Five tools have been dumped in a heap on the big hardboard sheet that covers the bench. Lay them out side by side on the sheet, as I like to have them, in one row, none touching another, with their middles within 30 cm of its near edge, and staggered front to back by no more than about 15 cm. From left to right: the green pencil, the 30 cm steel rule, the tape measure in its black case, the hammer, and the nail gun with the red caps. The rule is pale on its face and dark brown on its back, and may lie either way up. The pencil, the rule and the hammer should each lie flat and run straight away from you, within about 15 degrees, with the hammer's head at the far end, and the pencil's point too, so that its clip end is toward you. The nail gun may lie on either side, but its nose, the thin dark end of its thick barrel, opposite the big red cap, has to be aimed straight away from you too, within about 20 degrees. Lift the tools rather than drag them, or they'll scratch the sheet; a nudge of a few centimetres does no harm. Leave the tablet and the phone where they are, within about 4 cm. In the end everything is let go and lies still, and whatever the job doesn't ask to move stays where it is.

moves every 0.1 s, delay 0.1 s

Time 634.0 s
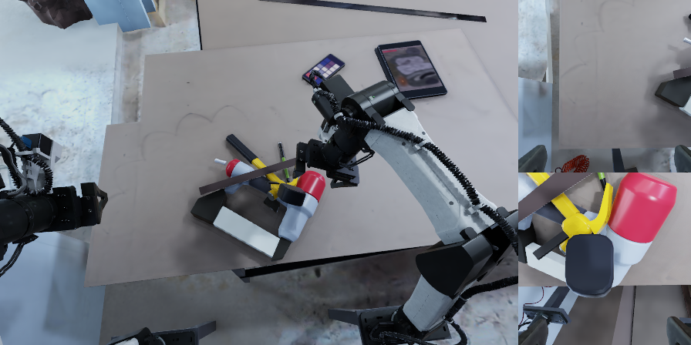C566 R528652311472595489595526484089 L417623292496587549600501508094

R489501490492500502500
R489502490492500502500
R488503491491500501500
R488505490491500501500
R490503490492500501500
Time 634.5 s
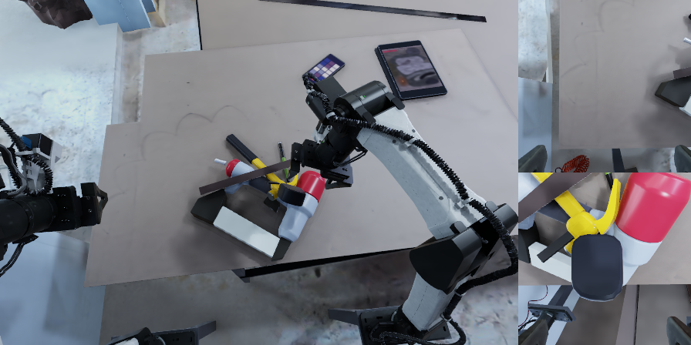C566 R525653311471595486595527482089 L417623292496587549600501508094

R494501488493500500500
R496499489493500500500
R496499489494499500500
R496499489494499500500
R497499489494499500500
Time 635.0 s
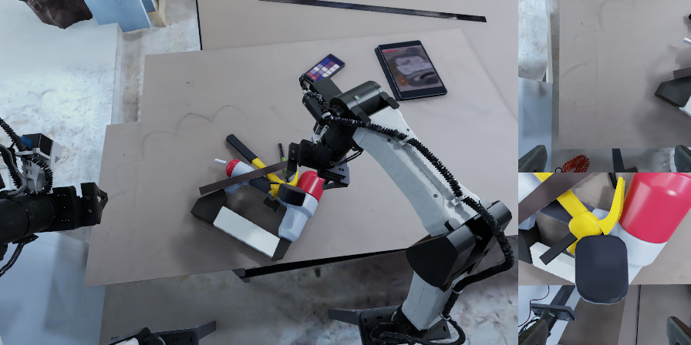C566 R524653311470594485595527482089 L417623292496587549600501508094

R497500490494499500500
R499500492495500500500
R500500495497500500500
R502499496
R502499497
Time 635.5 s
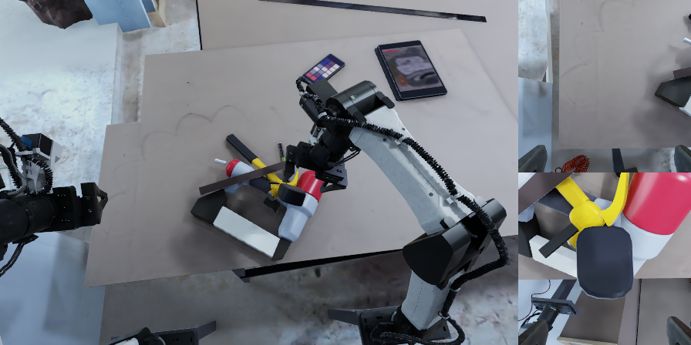C566 R523653309470593481594527481089 L417623292496587549600501508094

R502500497
R502500497
R502500498
R502500497
R502500498
R502500497
R502500498
R502500498
R502500498
R500504498
R499508498
R494520498
R490528500
R488523505503500501500
R484519515508501504500
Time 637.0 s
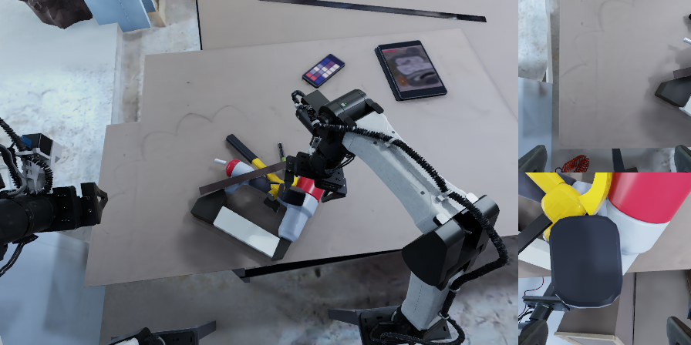C566 R524660304475593472596520480089 L417623292496587549600501508094

R482517520511501506500
R482519520510501506500
R482516520511500506500
R483511521511501506500
R485510520510501506500
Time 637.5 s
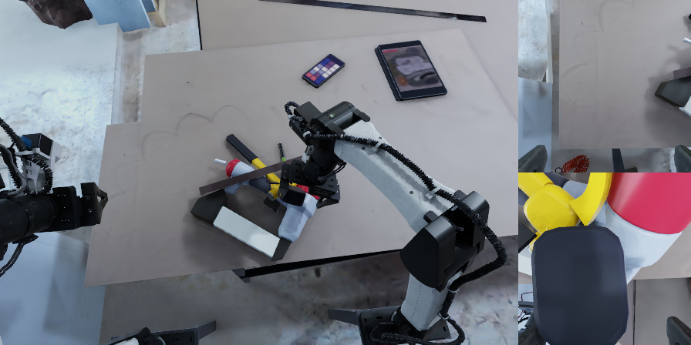C566 R522666304475593473596520480089 L417623292496587549600501508094

R486510520510501506500
R486511519510500506500
R486510519509500505500
R486508519509500505500
R486508519509500505500
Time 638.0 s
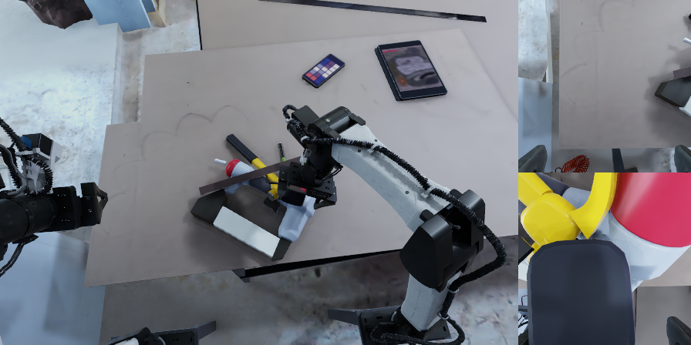C566 R521669304474593474596521480089 L417623292496587549600501508094

R487508519509500505500
R488508518508500505500
R489507517508500504500
R489506517508500504500
R489506517508500504500
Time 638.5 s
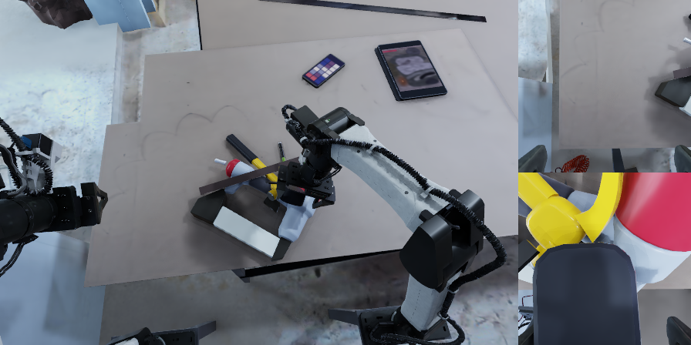C566 R520669305474593475596522480089 L417623292496587549600501508094

R489506517508500504500
R490506516507501504500
R492505514506501503500
R494504512505500503500
R496502509504500502500
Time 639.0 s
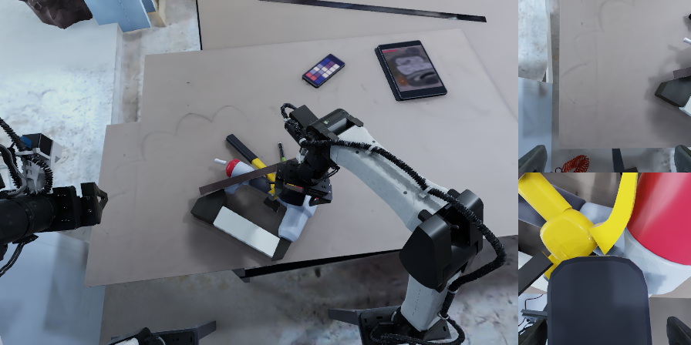C566 R518670308471593480595526481089 L417623292496587549600501508094

R498502505
R500502502
hold
hold
hold
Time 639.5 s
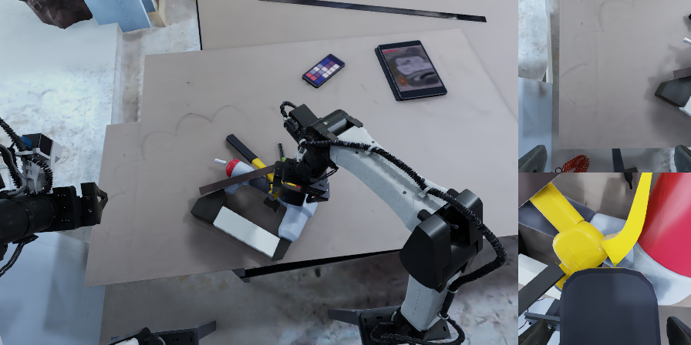C566 R517671309470593481594527481089 L417623292496587549600501508094

hold
R501500500500500499460
R501500500500500499460
R501500500500500500460
R500499500500500500460
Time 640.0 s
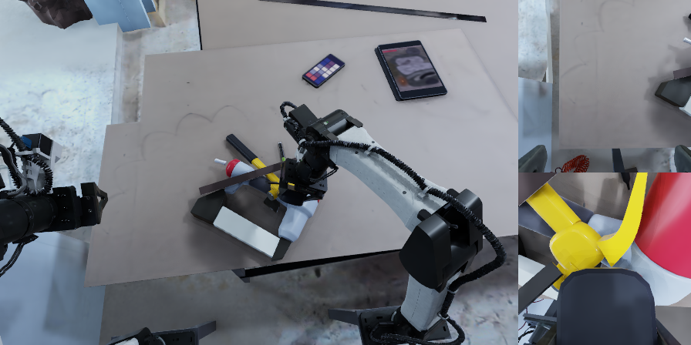C566 R518671309470594481595526481060 L417623292496587549600501508094

R500499500500500500460
R500499500500500500460
R500496500
R500493500
R500483500
R500474500
R500465500
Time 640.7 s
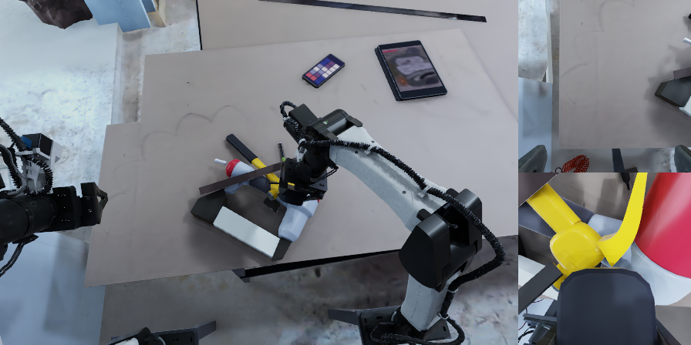C566 R517668310470594482595526481060 L417623292496587549600501508094

R501461497
R502468494
R504476492497500499490
R504486492496500499490
R503490493497500499490
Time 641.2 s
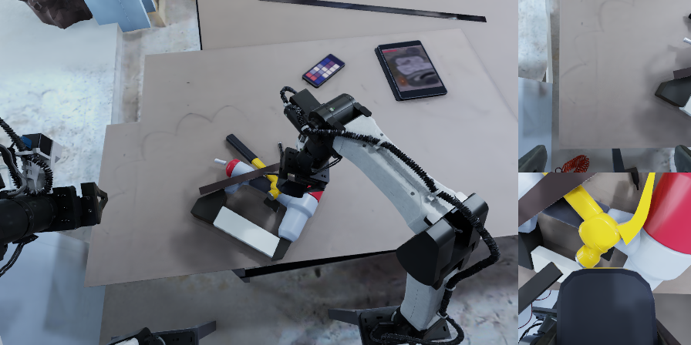C566 R517661310470594482595526481060 L417623292496587549600501508094

R502490494
R501489496
R501489497
R500489497
R500491497
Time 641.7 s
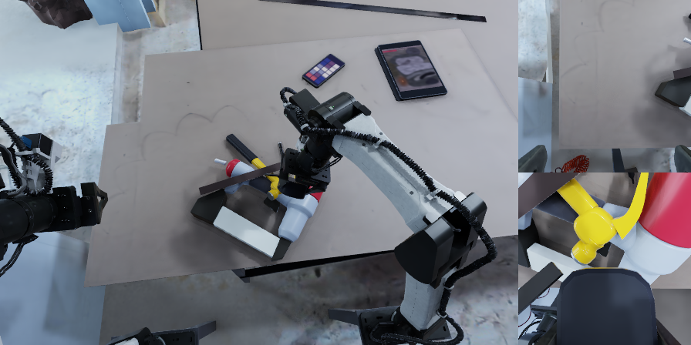C566 R517660310471594482595526481060 L417623292496587549600501508094

R501494497
R500496498
R500497499
R499497500
R499498500
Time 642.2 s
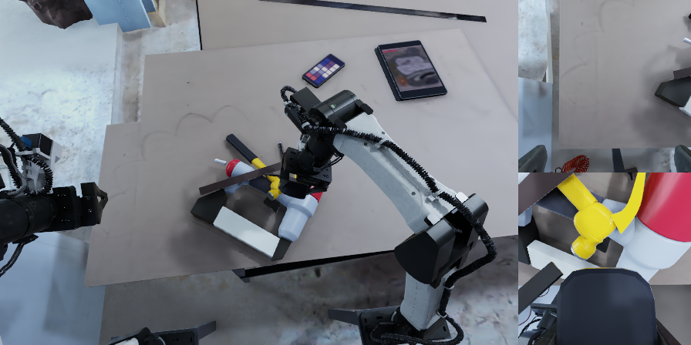C566 R518659309471594481595525481060 L417623292496587549600501508093

R499498500
R499498500
R499498500
R499498500
R499498500
R499498500
R499498500
R499498500
R503497500503500500490 L503501502499502501492
R508496501505501499490 L507503504498504502492
R520494502511501495490 L516507509495509505475
R531492504518502492490 L524511514493514508479
R541493509524503489490 L528515517491518510476
R545495515528504488490 L527515517490520511486
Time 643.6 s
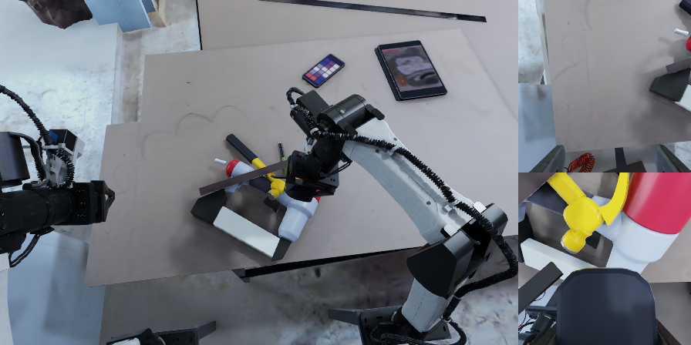C566 R524656306475596489596523483060 L426627296499590543600504494060

R546499519530504487490 L526515517491520512485
R547502524531505486490 L527515516491521512491
R548503527532505485490 L527517515491522512491
R548502529533504485490 L527518516491522511495
R548505530534504485490 L527520515490523511500
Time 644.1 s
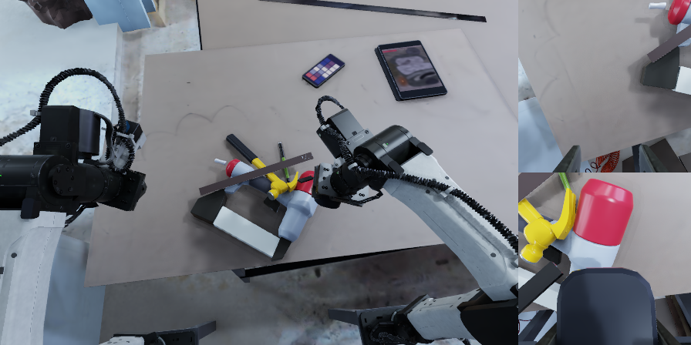C566 R541656304489598519598514485060 L441636304500595531592513462041

R549507531535504485490 L528520515490524510500
R546514532534505486490 L527519514491523509500
R543518533533505487490 L525518512491522508500
R533515533530504489490 L518514508493518507500
R527517533527504491490 L517513507493517506500
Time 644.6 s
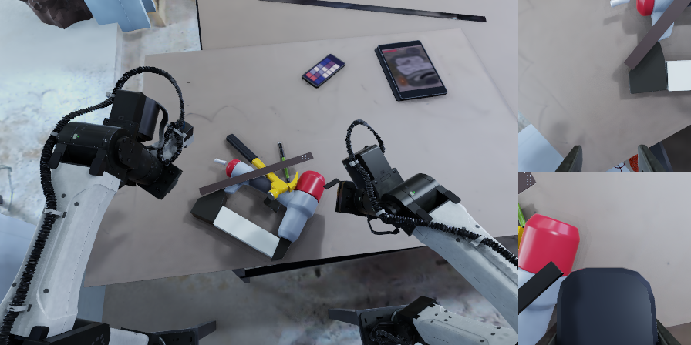C566 R555666304501591540599505486060 L452644311500598522579514440041

R523519534526504492490 L518514507493517505500
R522522531525504493490 L519515508492517505500
R521525529524504493490 L523520508491520505500
R519524529524504494490 L525522508490522505500
R515512530522505496490 L520518504491518504500
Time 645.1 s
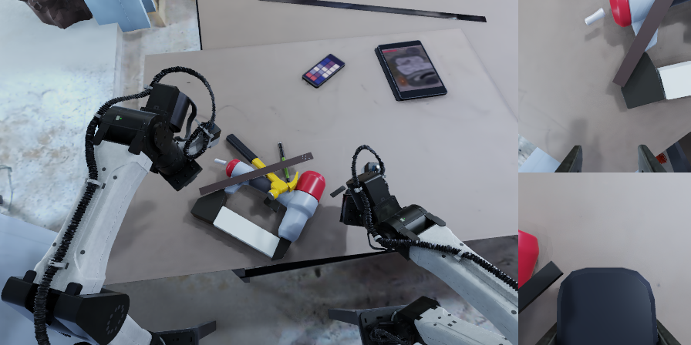C566 R561682305506586551599500487060 L460651317499599516564513424041

R512507530520505497490 L521519505490519504500
R510504529518505497490 L521520504490519503500
R510507524515505496490 L520518503490518503500
R511506519512505495490 L519519498490517502500
R511500518512505496490 L516516496490515501500
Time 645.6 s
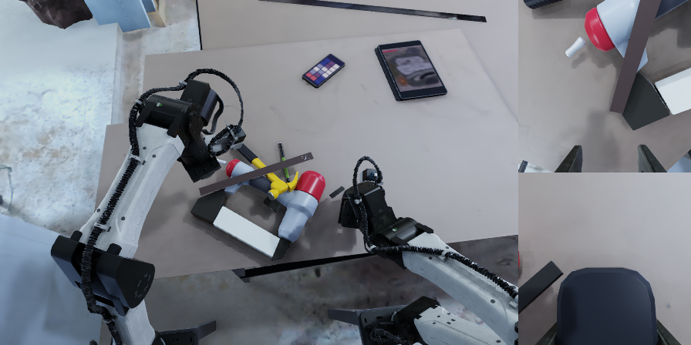C566 R562688308506581558599502487060 L469660322498600509546509411041

R511497518512505496490 L514514495491513500500
R511497516511505496490 L513512495491511500500
R512498515509505495490 L512512493491510500500
R512499514509505495490 L512510492492509500500
R512499513509505495490 L511509490492508499500
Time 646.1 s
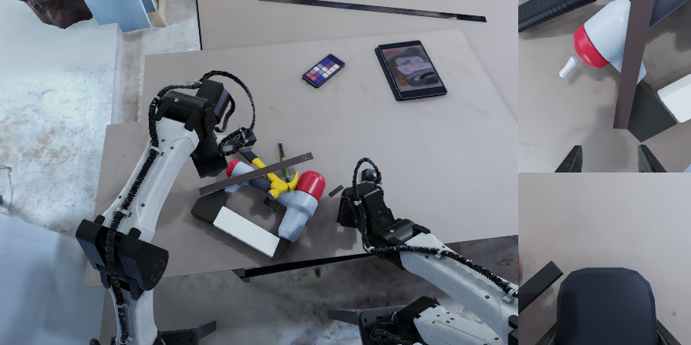C566 R562689309505580560599503487060 L472663325498600506536507407041

R513497513509505495490 L510509490492507499500
R513497513509505495490 L510509491492507499500
R513497513508505495490 L510510491492507499500
R513497513508505495490 L508508490492506500500
R511496512508505496490 L507506489492505500500
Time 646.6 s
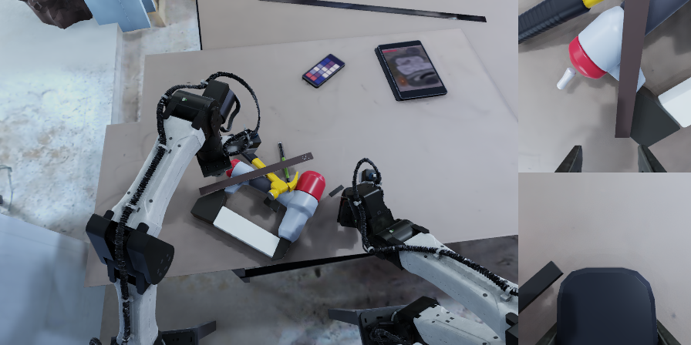C566 R563689310508579561599501486060 L474665325498600505532505405041

R507494511508504497490 L505504488493503499500
R503493510507502499490 L504504487493503499500
R501493508505501500490 L504504487493503499500
R499496505 L504504487493503500500
R499499502 L503504489494502500500
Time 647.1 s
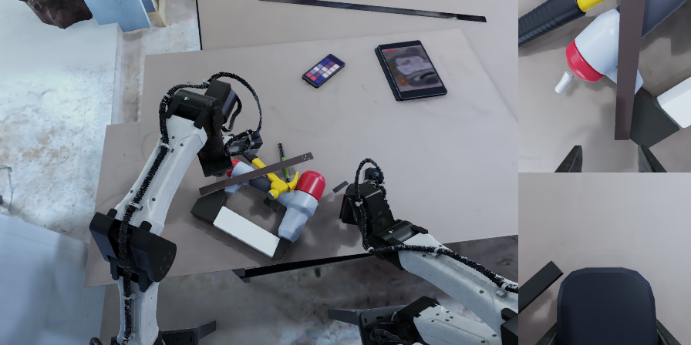C566 R565688312511574566599500483060 L475665324499600503530503405041

L503503492495501500500
L502502496
hold
L499499498
L499499498
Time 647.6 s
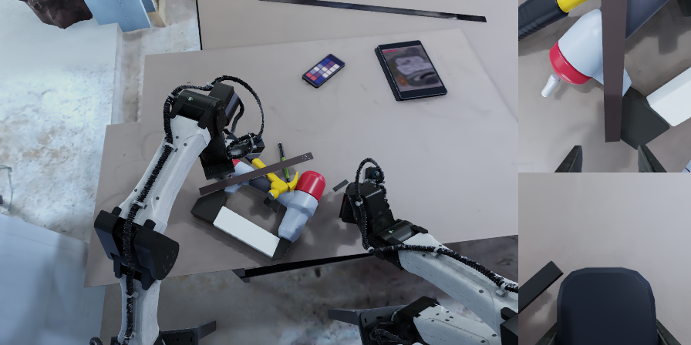C566 R565688313512574566599500483060 L476666323499600499529499404041

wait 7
R499502499
R499504499
R499510499
R499514500
R499513500
R498509501
R497502503502500502490
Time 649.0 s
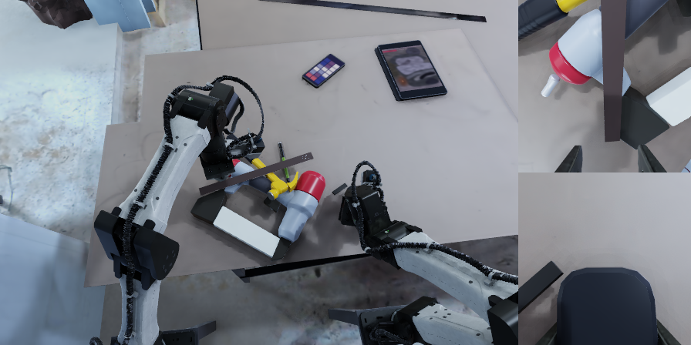C566 R565693312513576564599498483060 L476666323499600499529499404041

R497500503503500502490
R498500502502500502520
R498500501502500501520
R499500501501500501518
R500502498
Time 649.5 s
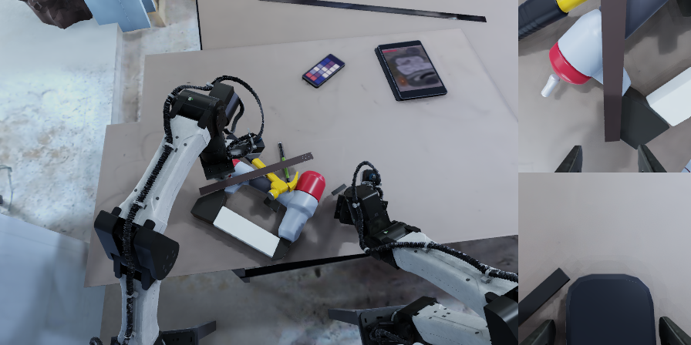C566 R564692313511574567599500483078 L476666323499600499529499404041

R501504497
R501504496
R501504496 L499505498
R501503497 L499509498
R500502498 L499522498
R500502498 L500532500
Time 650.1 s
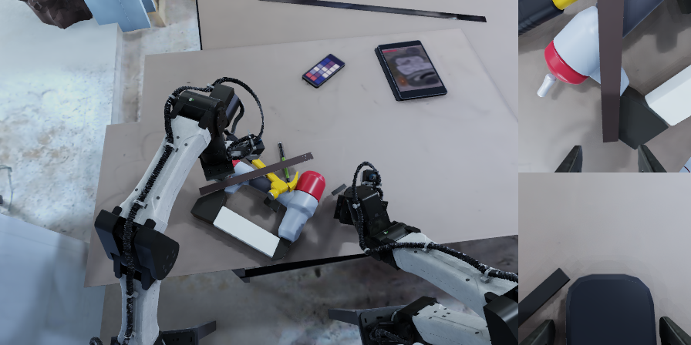C566 R565692313511574566599500483078 L474672319496599490529492405041

R500498498 L503531507506500498500
R500493498 L508522520513500495500
R500481498 L511510527517500494500
R500471499 L512503530518500493500
R499467502 L511499528517500494500
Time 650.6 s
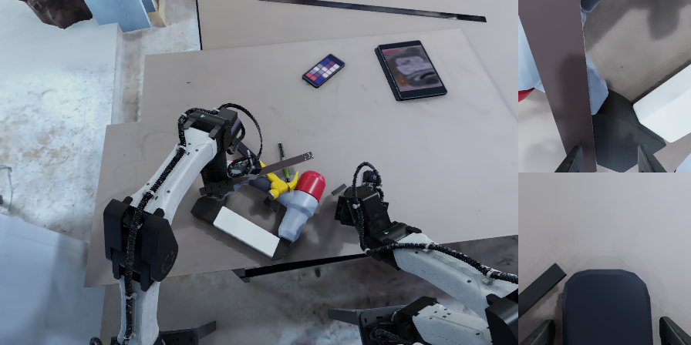C566 R565689312512574566599499483078 L473684315494599485529487405041

R499467503 L510498525516500494500
R500474499 L510498524515500494500
R501477498 L509497523514500495500
R500478499 L509496523514500495500
R500479500 L509496522514500495500
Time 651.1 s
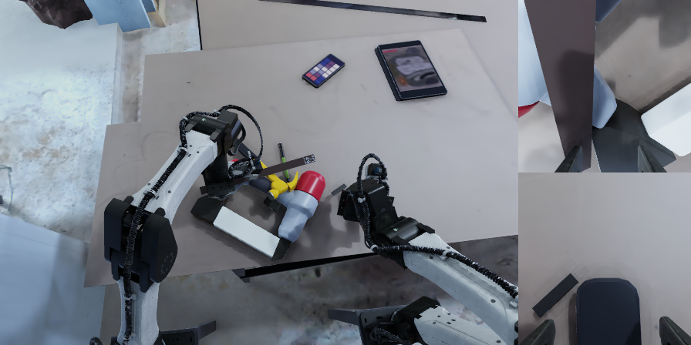C566 R565682313512574566599499483078 L473685316494599487529489405041

R499481500 L508497522513500495500
R499480500 L508496521513500495500
R499479501 L508496522514500495500
R499478501 L508497522513500495500
R499481502 L508496522513500495500
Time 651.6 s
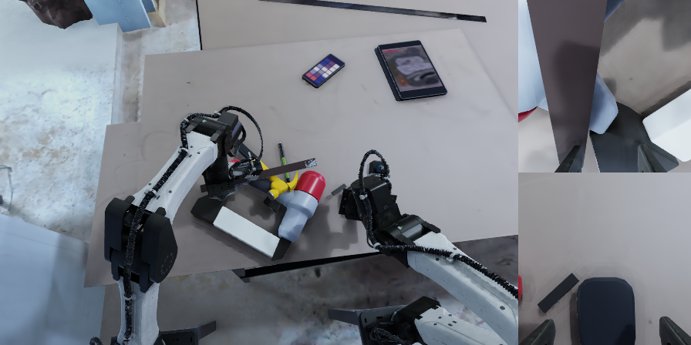C566 R565679312512575565599499483078 L473687316494599487529489405041

R499484501 L508494522513500495500
R499487501 L508494522513500495500
R499487502 L508494522513500495500
R498486502 L508494522513500495500
R498486503 L508494522513500495500
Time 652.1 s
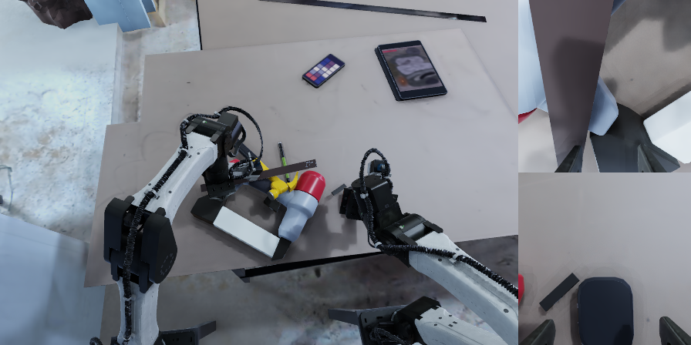C566 R565678312512575564599498483078 L474686316495599488529490405041

R498488502 L508495520511500496500
R500493501 L507498517509500497500
L505500513506500498500
L503501509504500499500
L502500505
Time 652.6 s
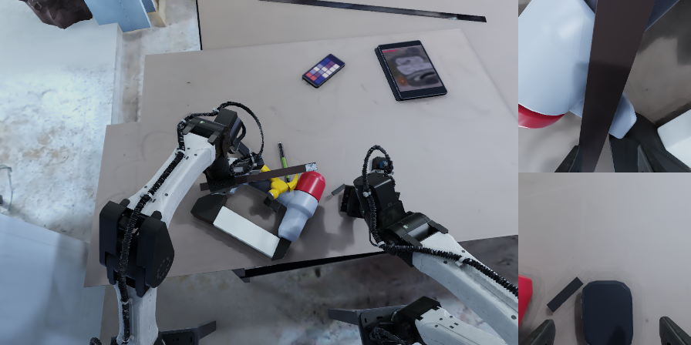C566 R565676312512575566599499483078 L475685321498600497529498404041

hold
hold
hold
hold
R504495501498499500490 L502495500500500500500
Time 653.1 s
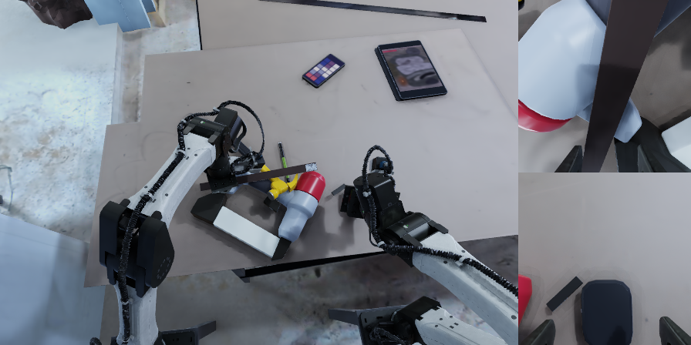C566 R565676312512575565599499483078 L476685322499600498529499404041

R510491501496498500490 L504490500500500499500
R525481500491494500480 L513476501502501497504
R538475497486490499485 L520462502502502496500
R541476494482487499490 L527458501502502494506
R535483489480483499500 L529463498501502494500
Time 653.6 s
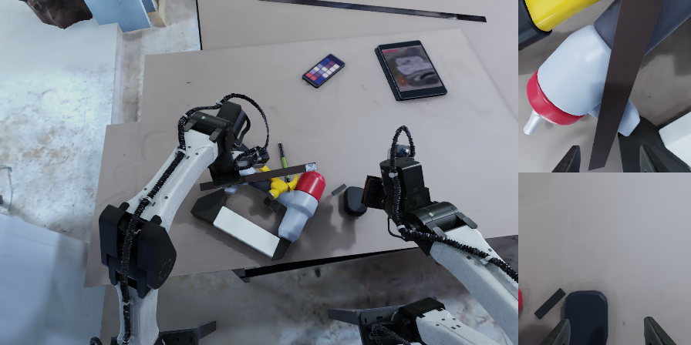C566 R577664316512578561598500481054 L482674325502600507526506404046

R527493485478480500500 L527477492497502494500
R526500484477479500500 L531487492495502494500
R527502485476479502500 L536495495495502493500
R523502486479481502500 L536504496495502494500
R515504487482483503500 L539512496495503493500
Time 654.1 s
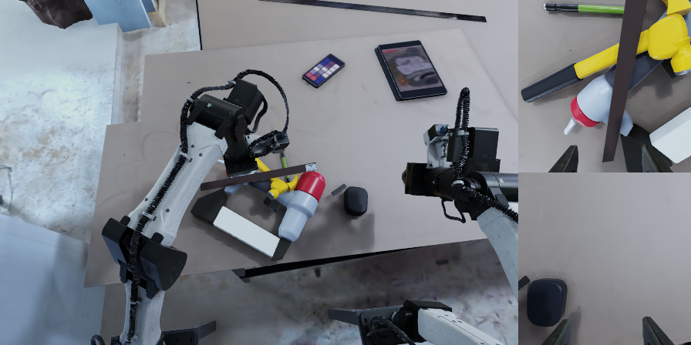C566 R595656315505589545600496496053 L496661326513598514520512403048

R506508487485485504500 L541515498496503492500
R503510488487487504500 L540515501498502492500
R500510491491490504500 L544516504500502491500
R497510493493493503500 L546516507501503490500
R495510494495495503500 L547515511503503490500
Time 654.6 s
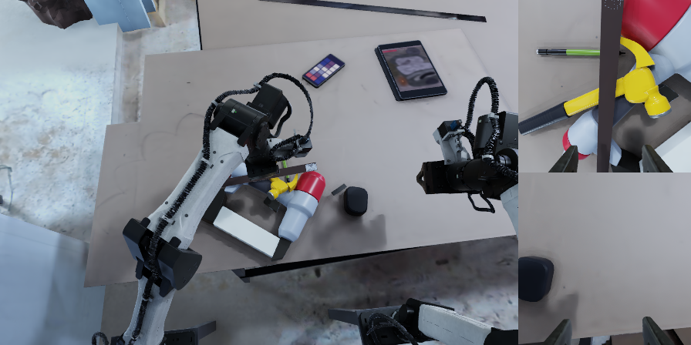C566 R597655313501593537600497505053 L510661324521597515515512402048

R495509496495496503500 L543516512503502490500
R495509497496496503500 L537517512502501491500
R495508498496497503500 L532517511501501492500
R496507498497497503500 L528518511501501493500
R498505499498498502500 L525517510500500493500
